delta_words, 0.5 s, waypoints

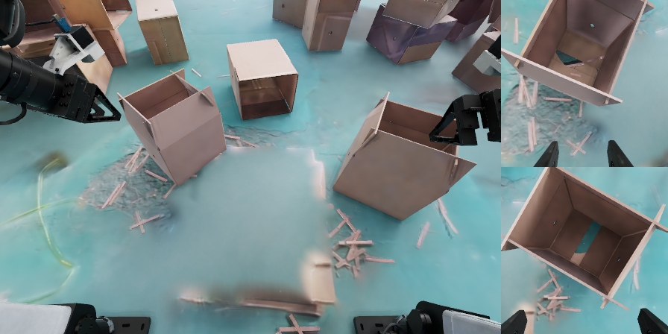R 345 261 239, -2 90 43, 100 2 0, 95. L -282 275 317, 30 86 41, 92 -14 -37, 44. Camera 554, -1 82 57, 100 2 0

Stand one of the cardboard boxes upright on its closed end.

L right 89 down 29 away 75 tipaway 3 cw 21 tipright 8 close 1
